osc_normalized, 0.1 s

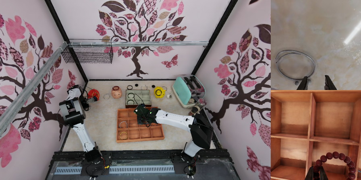R 236 -10 83, 34 18 -92, 14 -98 -14, 10. L 369 465 37, -2 -1 -100, -86 -50 2, 26. Camera -123 47 883, 64 -1 -77, -1 -100 0

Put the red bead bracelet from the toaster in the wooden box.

[0.001, 0.002, -0.014, 0.000, 0.000, 0.000, 1.00, -0.004, -0.002, 0.001, -0.004, 0.011, 0.001, 0.44]
